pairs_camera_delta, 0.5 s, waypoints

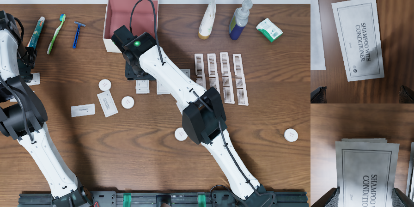R -45 -100 921, 0 17 99, 100 1 0, 46. L -441 -109 911, -18 34 92, -1 -94 34, 62. Camera 891, 1 -32 -95

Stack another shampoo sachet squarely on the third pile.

R: position x=-1 y=+3 z=+12 rotation rx=+0.0 ry=-0.2 rz=+0.1 grip=-5 | L: position x=-27 y=+0 z=+2 rotation rx=+0.8 ry=-2.3 rz=-5.7 grip=+1
